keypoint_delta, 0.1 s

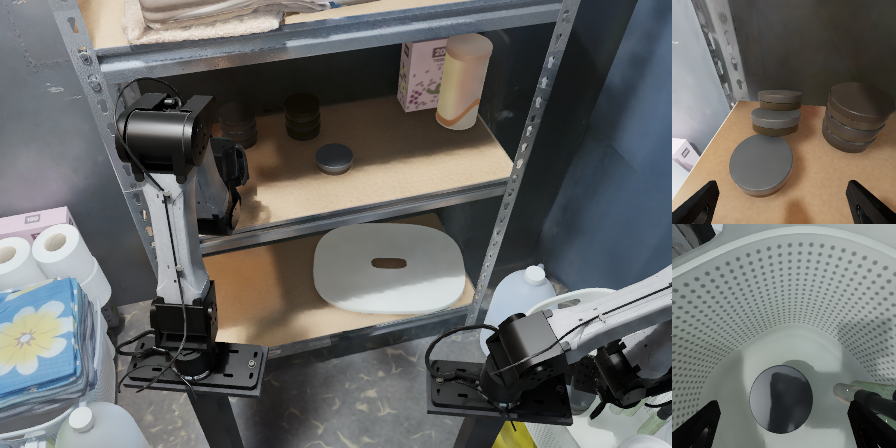R 506 1033 551, 16 77 62, 96 1 -27, 93. L -259 746 850, -38 27 89, 92 2 39, 94. Camera 823, 0 74 67, 100 0 0

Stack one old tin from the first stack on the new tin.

R500500500495500501504500499 L497510496472490505477495475
